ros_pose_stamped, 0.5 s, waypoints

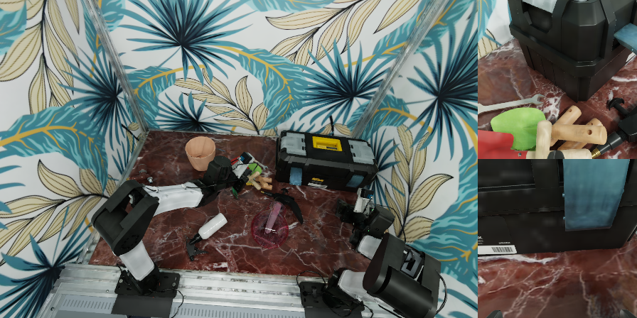R 312 -423 78, 89 -9 -44, -13 -99 -6, 76. L 379 -13 157, 63 -68 -38, -75 -65 -7, 0. Camera -101 20 817, 64 1 -77, 6 -100 3
right_pose: {position: {x: 0.3124, y: -0.4230, z: 0.0777}, orientation: {x: 0.845, y: -0.069, z: 0.529, w: 0.011}}
right_gripper: {position: 0.0758}
left_pose: {position: {x: 0.3787, y: -0.0134, z: 0.1568}, orientation: {x: 0.747, y: -0.361, z: 0.518, w: 0.206}}
left_gripper: {position: 0.0000}

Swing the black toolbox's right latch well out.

right_pose: {position: {x: 0.3219, y: -0.4429, z: 0.0940}, orientation: {x: 0.770, y: -0.031, z: 0.637, w: 0.022}}
right_gripper: {position: 0.0764}
left_pose: {position: {x: 0.3728, y: -0.0553, z: 0.1548}, orientation: {x: 0.740, y: -0.400, z: 0.478, w: 0.253}}
